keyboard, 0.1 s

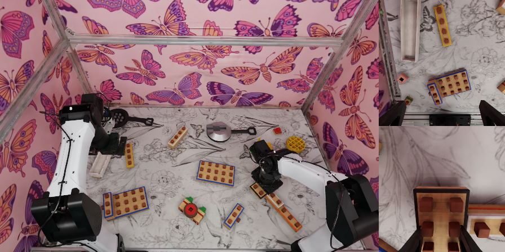R 314 833 382, 16 98 11, 56 0 -83, 45. L -271 652 418, 0 98 18, 100 0 -1, 95. Camera 879, 1 77 64, 100 -1 0

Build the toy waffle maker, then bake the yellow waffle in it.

R> r6 w6 i1 x12
